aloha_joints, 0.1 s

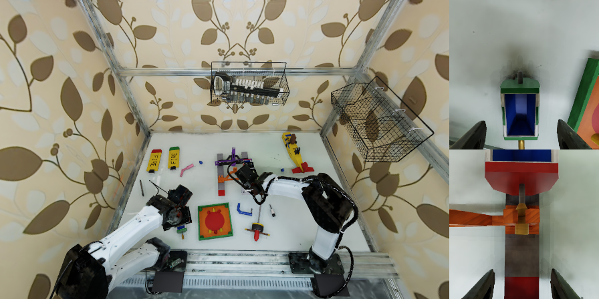R joints 44 106 61 -24 20 37, 322 -70 41, 48 1 -87, 5 -100 1, 53. L joints -28 56 31 -58 -7 -47, 145 250 63, 17 5 -98, 31 -95 0, 68. Camera -124 31 871, 64 3 -77, 2 -100 -2
[-0.494, 0.980, 0.539, -1.010, -0.122, -0.820, 0.71, 0.769, 1.843, 1.065, -0.411, 0.345, 0.648, 0.56]

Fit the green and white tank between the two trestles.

[-0.494, 0.981, 0.539, -1.010, -0.122, -0.820, 0.72, 0.768, 1.829, 1.060, -0.401, 0.343, 0.647, 0.55]
